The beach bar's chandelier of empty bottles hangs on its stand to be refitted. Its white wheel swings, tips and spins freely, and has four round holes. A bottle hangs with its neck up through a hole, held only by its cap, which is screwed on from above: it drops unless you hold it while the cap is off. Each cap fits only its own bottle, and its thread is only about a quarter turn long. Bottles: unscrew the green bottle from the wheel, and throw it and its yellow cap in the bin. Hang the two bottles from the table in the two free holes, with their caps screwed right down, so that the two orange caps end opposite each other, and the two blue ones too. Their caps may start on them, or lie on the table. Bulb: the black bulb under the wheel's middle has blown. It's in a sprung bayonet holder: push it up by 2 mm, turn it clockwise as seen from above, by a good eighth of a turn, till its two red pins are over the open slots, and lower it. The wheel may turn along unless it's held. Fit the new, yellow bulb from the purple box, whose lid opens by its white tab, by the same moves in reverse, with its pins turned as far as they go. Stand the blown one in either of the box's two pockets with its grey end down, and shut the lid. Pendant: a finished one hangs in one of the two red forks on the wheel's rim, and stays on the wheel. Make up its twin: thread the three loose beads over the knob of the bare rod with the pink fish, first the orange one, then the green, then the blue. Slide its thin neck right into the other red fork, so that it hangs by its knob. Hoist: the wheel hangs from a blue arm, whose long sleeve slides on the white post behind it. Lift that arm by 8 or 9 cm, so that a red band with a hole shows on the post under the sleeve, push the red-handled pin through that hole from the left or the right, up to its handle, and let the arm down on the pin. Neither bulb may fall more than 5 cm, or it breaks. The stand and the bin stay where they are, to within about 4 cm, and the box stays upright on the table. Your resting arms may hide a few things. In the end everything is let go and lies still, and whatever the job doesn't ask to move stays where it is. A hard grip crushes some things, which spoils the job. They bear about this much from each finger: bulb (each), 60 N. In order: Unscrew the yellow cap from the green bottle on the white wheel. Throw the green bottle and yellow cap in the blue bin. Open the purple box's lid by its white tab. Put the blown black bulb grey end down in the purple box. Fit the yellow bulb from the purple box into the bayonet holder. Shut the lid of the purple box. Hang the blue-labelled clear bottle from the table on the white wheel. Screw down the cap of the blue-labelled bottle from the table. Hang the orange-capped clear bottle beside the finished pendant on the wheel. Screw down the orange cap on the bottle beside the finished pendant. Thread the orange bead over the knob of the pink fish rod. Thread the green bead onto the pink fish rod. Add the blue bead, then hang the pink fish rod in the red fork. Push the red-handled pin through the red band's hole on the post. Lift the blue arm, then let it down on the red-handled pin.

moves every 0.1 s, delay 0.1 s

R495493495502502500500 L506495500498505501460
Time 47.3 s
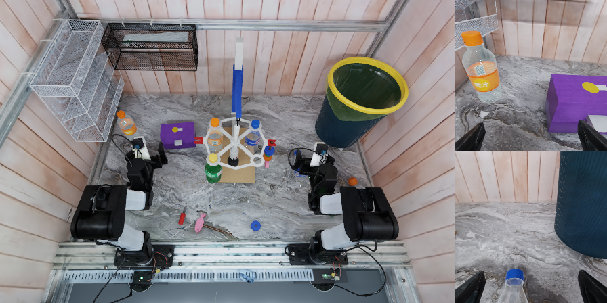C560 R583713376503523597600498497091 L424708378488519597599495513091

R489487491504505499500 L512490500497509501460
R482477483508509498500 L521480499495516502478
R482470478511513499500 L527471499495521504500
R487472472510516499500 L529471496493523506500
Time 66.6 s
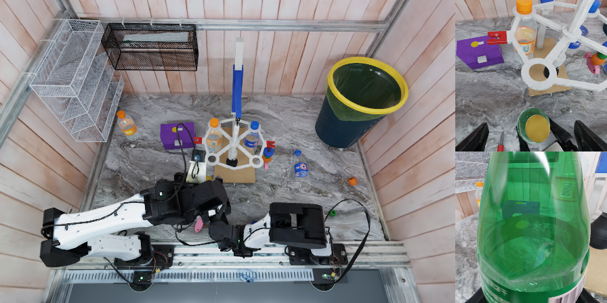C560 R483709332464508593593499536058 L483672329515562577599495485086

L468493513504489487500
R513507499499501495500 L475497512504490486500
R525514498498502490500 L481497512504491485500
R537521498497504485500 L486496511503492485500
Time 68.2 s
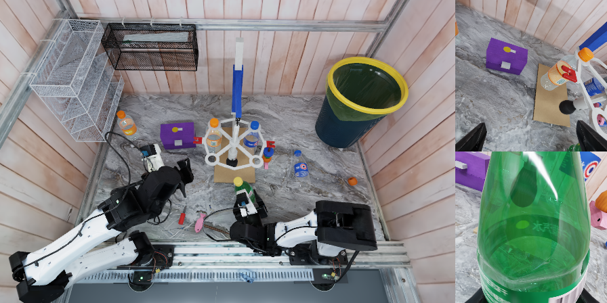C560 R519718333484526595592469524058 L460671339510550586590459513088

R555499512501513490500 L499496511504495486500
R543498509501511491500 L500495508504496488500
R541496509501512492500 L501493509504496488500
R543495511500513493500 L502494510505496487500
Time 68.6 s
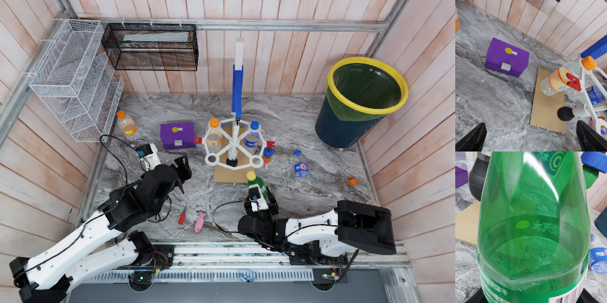C560 R531716336495527596593467515058 L459673341510548587586452516088

R550490514500515495500 L499495512505495486500
R540493510501512495500 L501494510505496488500
R539494509500512495500 L502492511505496487500
R539493510499513496500 L502492512505496486500
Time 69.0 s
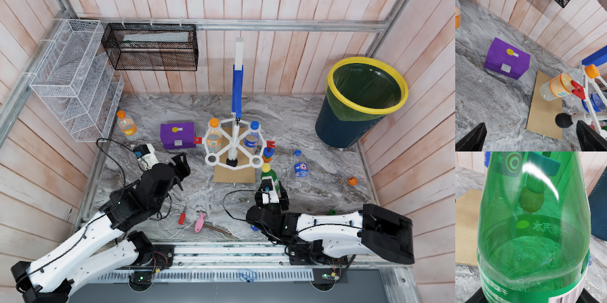C560 R541711340506527596595470503058 L458674344509546588582446520088

R544487513499516498500 L500495514505495486500
R541482513500516501500 L501495515505495485500
R536480513499515503500 L502495516506495484500
R530479513499513504500 L503494516506495484500
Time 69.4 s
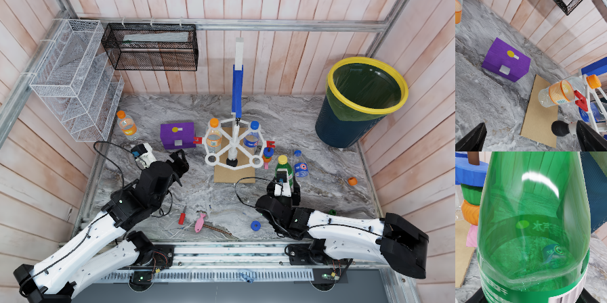C560 R554705344521527594595473486058 L456675347508544589576439524088

R528476514499512505500 L503495517506495485500
R526476514498511505500 L504494518506496485500
R526474515498511505500 L503495519506495485500
R515484510497506503500 L504493515506497487500
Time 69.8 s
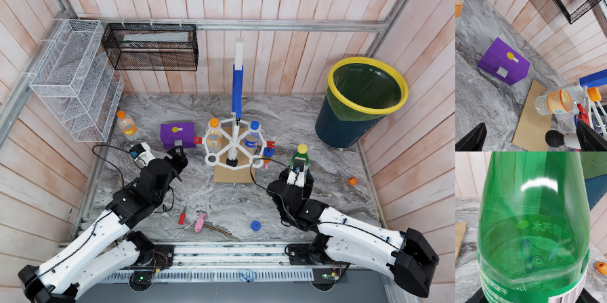C560 R565696349533527590594484470058 L455677351506542591568432527088

R514484510498505502500 L504493515506497487500
R516482511497505502500 L504493516506497487500
R522473515499508505500 L502495518506496486500
R515477513499505504500 L503494515506497488500
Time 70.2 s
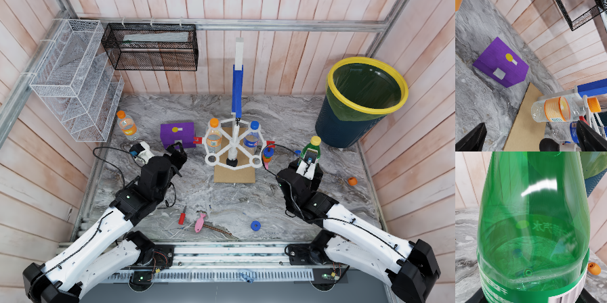C560 R571689352541528587591490461058 L455678354506540591561426529088

R513478513499503503500 L503493516506497487500
R514479515498503502500 L503493517507497487500
R518472518499505503500 L502495520507496486500
R511477515499503503500 L503494516506497488500
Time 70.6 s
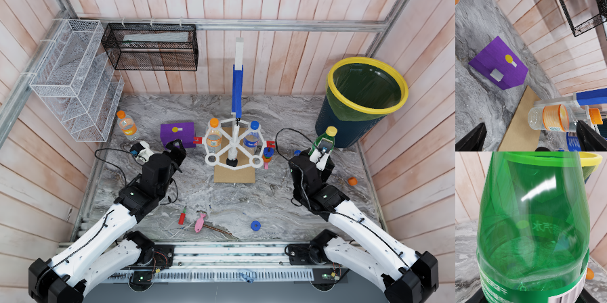C560 R578680355546528584588498452058 L454681358505539592554422530088

R510479517498501502500 L503493516507497487500
R512480519497501501500 L502493518507497487500
R517474523498502502500 L500495520508496486500
R510479520 L502494517507497488500
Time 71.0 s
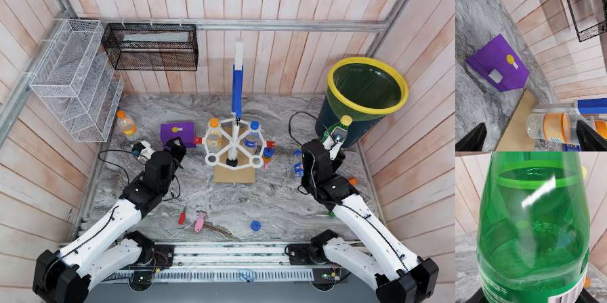C560 R585671360551528581584503446058 L453684362503539592547418533088

R510481522498499501500 L502494516507497487500
R512482526497499500500 L502493518508497486500
R517477531498500500500 L500496521508496486500
R510482525 L501495517507497488500
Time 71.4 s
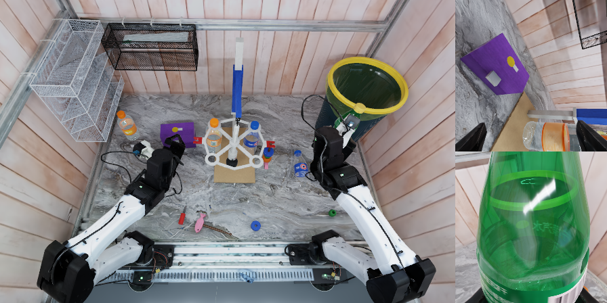C560 R591663365554529579582505443058 L453687367502538593539414534088

R510484527498497500500 L501494517508497488500
R512484532498497500500 L501494519509496487500
R519481539 L499499521508495486500
R512487531498497500500 L500496517507497488500
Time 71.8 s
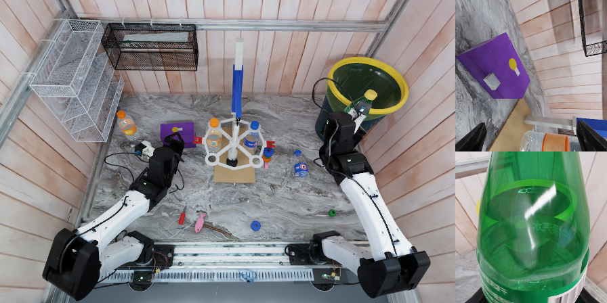C560 R597657372556530577580506440058 L452691371501537593531412535088

R511490533498495500500 L500495517508496488500
R514491536498495500500 L500495519509496487500
R521491542497496500500 L499502521509495487500
R514495534498496500500 L499499516508496489500
